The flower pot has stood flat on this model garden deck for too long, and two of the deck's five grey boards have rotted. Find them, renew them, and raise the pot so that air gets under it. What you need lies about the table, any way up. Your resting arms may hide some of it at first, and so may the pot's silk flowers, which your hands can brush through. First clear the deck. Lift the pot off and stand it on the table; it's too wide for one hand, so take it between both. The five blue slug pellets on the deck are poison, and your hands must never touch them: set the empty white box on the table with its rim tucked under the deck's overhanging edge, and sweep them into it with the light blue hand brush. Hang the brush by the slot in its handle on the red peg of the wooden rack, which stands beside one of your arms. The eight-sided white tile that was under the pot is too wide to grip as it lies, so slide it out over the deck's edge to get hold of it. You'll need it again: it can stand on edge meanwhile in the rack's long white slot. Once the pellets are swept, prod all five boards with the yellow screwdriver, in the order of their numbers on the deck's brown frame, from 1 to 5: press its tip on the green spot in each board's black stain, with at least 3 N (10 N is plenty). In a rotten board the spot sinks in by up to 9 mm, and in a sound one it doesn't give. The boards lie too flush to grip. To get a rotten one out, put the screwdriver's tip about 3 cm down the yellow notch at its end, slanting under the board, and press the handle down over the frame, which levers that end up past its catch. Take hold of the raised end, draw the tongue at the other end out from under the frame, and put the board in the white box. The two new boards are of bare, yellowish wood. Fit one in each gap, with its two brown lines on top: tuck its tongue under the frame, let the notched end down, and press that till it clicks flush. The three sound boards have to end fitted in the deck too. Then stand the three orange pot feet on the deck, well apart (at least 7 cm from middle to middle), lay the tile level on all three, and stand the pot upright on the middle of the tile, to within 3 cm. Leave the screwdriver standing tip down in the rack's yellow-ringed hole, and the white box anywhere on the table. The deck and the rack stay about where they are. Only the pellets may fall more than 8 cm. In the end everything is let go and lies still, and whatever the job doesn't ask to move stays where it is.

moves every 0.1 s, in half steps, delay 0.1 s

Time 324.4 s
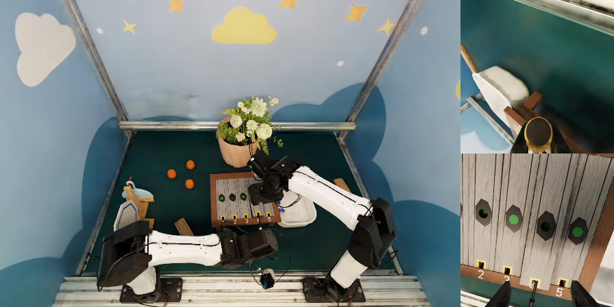C550 R530686345488598516597508523061 L535698309552577537421560487019

R508504494497526484500 L491500495501498506490
R514508496501518488500 L494498496
R507508501505512491500 L496498497
R502512504506508493500
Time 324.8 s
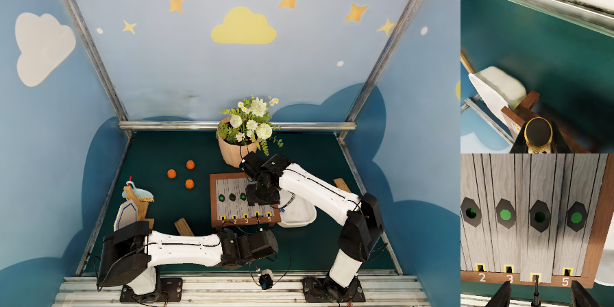C550 R530687342496599511599502512061 L534698308549578538419557487019

R501518502506506493500
R501524502506504493500
R500520504506504495500
R497512512507502497500
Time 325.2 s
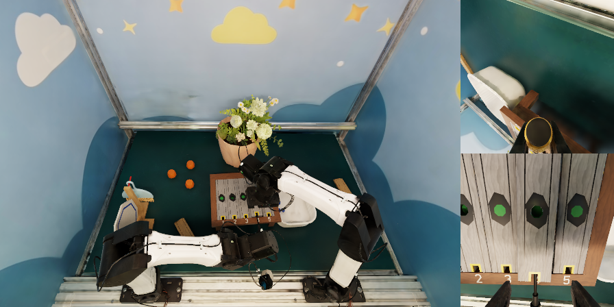C550 R530689340498600510600501509061 L533698308549579538419557487019

R496504515510502498500
R497504517510502498500
R497504517510502498500
R496504515510502498500
R497504512507502497500
